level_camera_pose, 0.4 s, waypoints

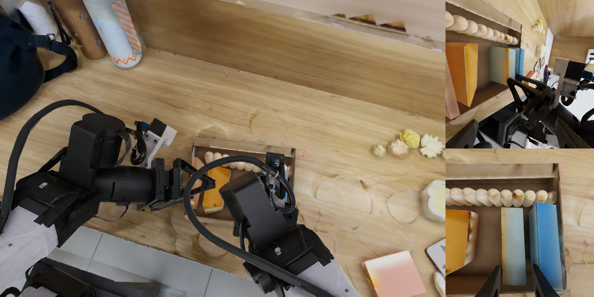R 75 628 137, 7 86 50, 99 0 -14, 33. L -45 556 150, 87 49 7, 49 -87 1, 80. Camera 704, 0 93 38, 100 0 0
R519657284507586550599500486033 L489639288587549507549413501080

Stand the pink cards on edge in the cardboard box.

R521643284506581558596511475032
